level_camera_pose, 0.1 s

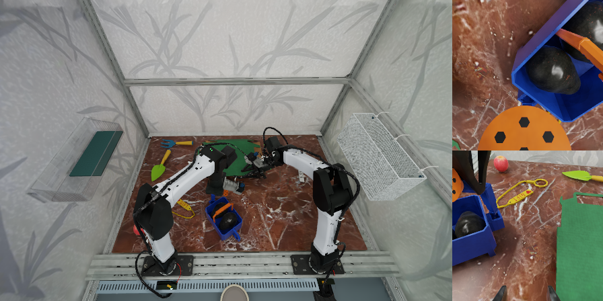R 81 734 480, -89 43 -17, -19 0 98, 32. L -43 726 379, 0 100 -1, -17 -1 -99, 15. Camera 882, 0 76 65, 100 1 0
R520683370411543483481500598032 L489681345500600499483499401015

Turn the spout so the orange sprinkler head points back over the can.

R520684370411543483481500598033 L487681342500600501458501409000
